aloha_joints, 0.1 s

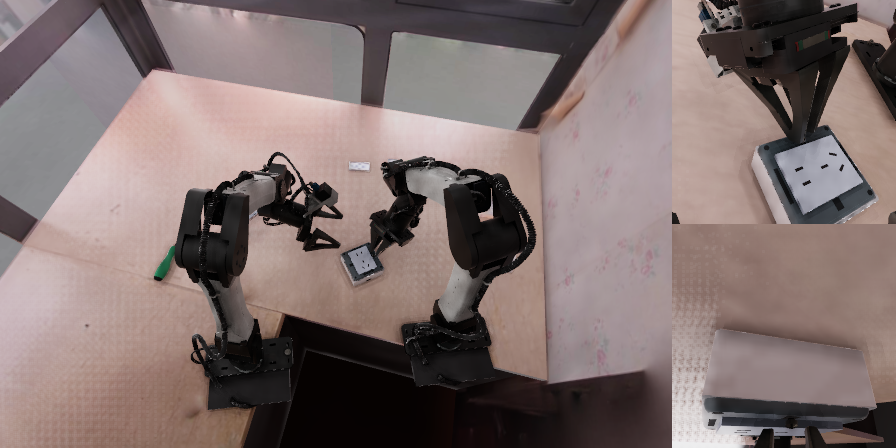R joints 12 101 61 -65 -31 62, 213 -95 56, -33 46 -82, -81 -59 0, 15. L joints -15 109 65 -51 68 78, 259 -1 103, -27 -88 -38, -95 17 28, 94. Camera -142 23 865, 48 -3 -88, -10 -99 -2
[-0.265, 1.900, 1.128, -0.885, 1.179, 1.358, 1.00, 0.213, 1.758, 1.058, -1.141, -0.544, 1.076, 0.16]

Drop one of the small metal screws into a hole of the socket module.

[-0.265, 1.900, 1.128, -0.885, 1.179, 1.358, 1.00, 0.194, 1.733, 1.118, -1.271, -0.537, 1.057, 0.16]
